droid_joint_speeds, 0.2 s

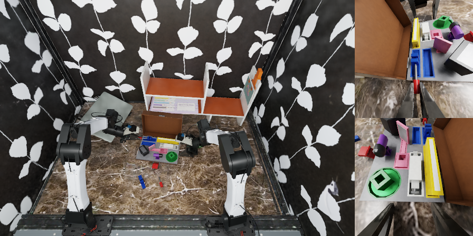R joints 13 117 68 -23 -44 -65, 372 -101 17, 7 72 -69, 100 -9 1, 70. L joints -2 129 89 -40 54 93, 434 149 36, 6 -82 -57, -98 7 -20, 13. Camera -131 -64 882, 65 -1 -76, 0 -100 2

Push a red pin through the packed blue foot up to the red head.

[0.00, 0.00, -0.01, 0.01, 0.00, 0.00, 0.27, 0.00, 0.01, 0.03, -0.04, 0.01, 0.04, 1.00]
